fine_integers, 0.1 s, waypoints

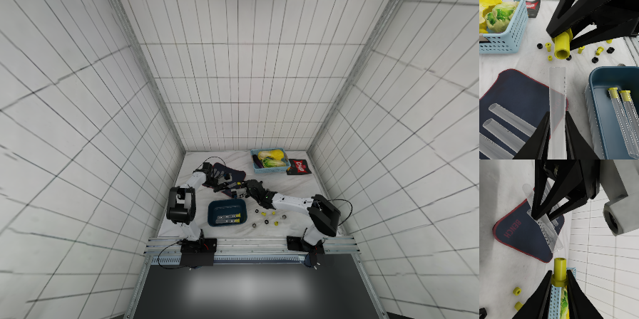R 319 57 156, 72 52 -45, 48 9 87, 21. L 319 150 113, 5 -76 -65, -100 -8 1, 18. Camera -126 69 923, 64 0 -76, -1 -100 0
31939,5693,15604,13013,20083,13752,2094,31886,14962,11310,17787,-16398,8132,1814

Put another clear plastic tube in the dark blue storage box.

32059,6084,16752,12944,19897,14124,564,31906,15014,11180,18019,-16407,8051,412
